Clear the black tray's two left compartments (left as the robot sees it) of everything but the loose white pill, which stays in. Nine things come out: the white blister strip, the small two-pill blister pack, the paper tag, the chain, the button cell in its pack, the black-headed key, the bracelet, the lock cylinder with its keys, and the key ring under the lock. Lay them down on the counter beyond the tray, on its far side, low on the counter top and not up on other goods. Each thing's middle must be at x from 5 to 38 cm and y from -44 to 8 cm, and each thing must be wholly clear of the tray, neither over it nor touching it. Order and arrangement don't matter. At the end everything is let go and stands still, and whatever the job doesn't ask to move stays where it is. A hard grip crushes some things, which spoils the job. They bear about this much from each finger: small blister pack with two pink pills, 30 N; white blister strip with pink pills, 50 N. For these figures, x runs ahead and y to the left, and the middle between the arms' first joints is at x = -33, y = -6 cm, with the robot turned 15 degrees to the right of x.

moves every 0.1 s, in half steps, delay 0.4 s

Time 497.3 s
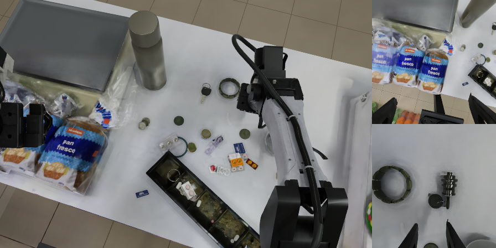C568 R541686335506594535598502479034 L429622300504590543600498495092

R423460444501504504500
R423462444501506504500
R425462442501506504500
R424464438499506504500
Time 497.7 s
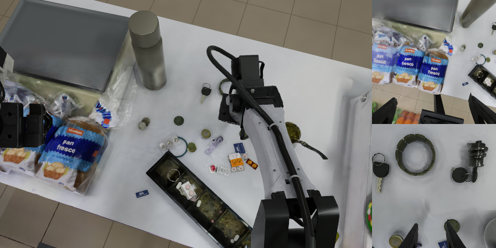C568 R529685327503595531598503480034 L429622300504590543600498495092

R426464439499504504500
R424466440499504504500
R426466439499506504500
R426468437499506504500
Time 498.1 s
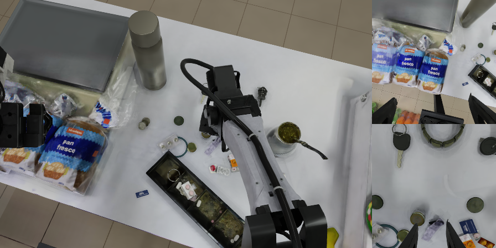C568 R518685319502596527598504480034 L429622300504590543600498495092

R426468437499506506500
R428470439499506506500
R433470444499504506500
R448470455501504506500
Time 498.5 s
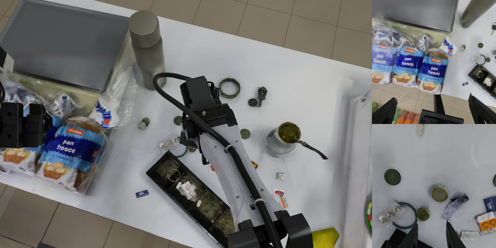C568 R506685310500598522598505480034 L429622300504590543600498495092

R456474461501504504500
R461476464501504504500
R463478466501504504500
R466480469501504504500
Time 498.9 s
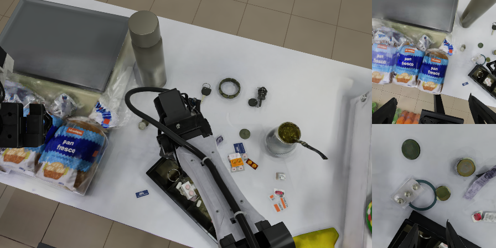C568 R496685302499598518598505479034 L429622300504590543600498495092

R473482471
R475482473499502504500
R477484473
R476486475
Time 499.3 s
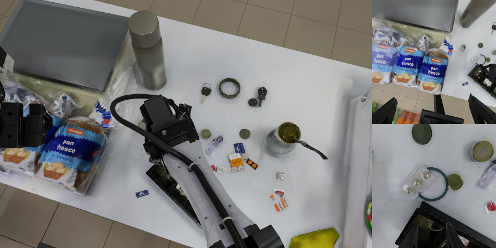C568 R492685300499599517597505478034 L429622300504590543600498495092

R474486475499500504500
R476486477
R481486480
R484486485
